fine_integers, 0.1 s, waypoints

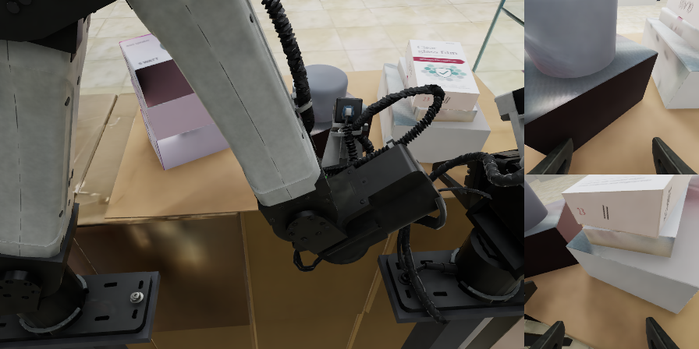R 152 -273 48, 81 42 -41, 34 -91 -26, 72. L 174 -108 40, 91 -21 -36, -22 -97 1, 71. Camera -206 10 409, 71 -2 -70, -6 -100 -3
15158,-27309,4756,-23302,-2237,-14137,7167,17442,-10830,4046,24655,-2689,16964,7057

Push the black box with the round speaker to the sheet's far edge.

15180,-27297,4774,-23392,-2233,-14028,7090,18552,-8820,3374,25164,-2710,17413,7002
